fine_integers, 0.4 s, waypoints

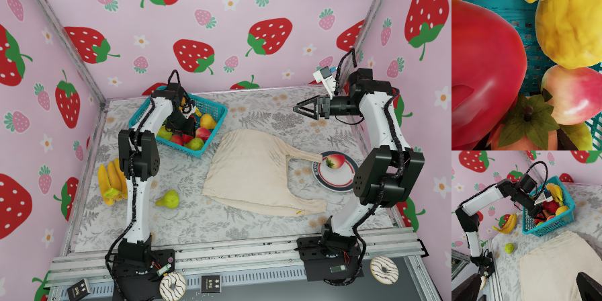R 358 -226 304, 30 92 -26, 68 -40 -62, 91. L 484 155 47, 10 -23 -97, -42 -89 17, 46. Camera -164 27 900, 54 -2 -84, -8 -100 -2
35755,-22591,30437,-18421,-5288,-8220,9111,48421,15503,4692,28649,-6175,2169,4574

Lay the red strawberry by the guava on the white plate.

35526,-20439,28650,-17926,-10214,-11767,9178,48515,15513,10379,28517,-6229,2993,3975
